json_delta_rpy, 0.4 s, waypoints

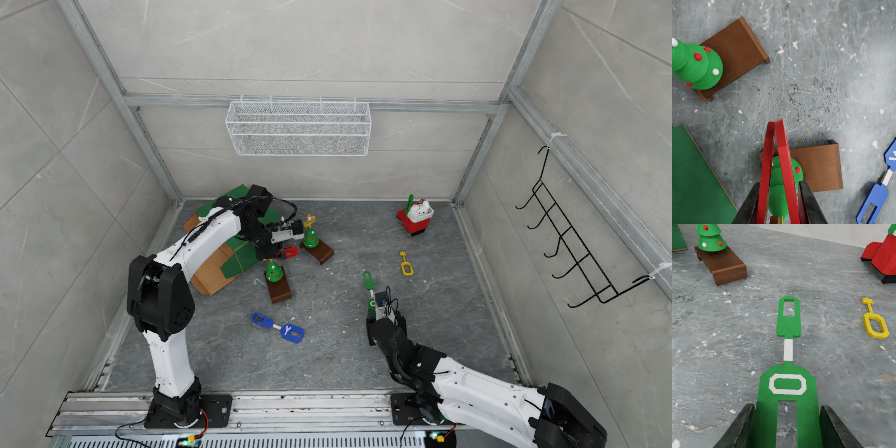R 228 -183 80, 87 12 -48, 18 -98 9, 43. L 380 100 144, 9 -40 -91, -97 -23 0, 25. Camera -124 -42 876, 65 -2 -76, -1 -100 2

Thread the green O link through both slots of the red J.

{"right": {"position": {"x": -4.4, "y": 55.6, "z": 43.8}, "rotation": {"roll": 5.7, "pitch": -5.2, "yaw": -1.8}, "grip": 0.00}, "left": {"position": {"x": 0.0, "y": 0.0, "z": 0.1}, "grip": 0.14}}
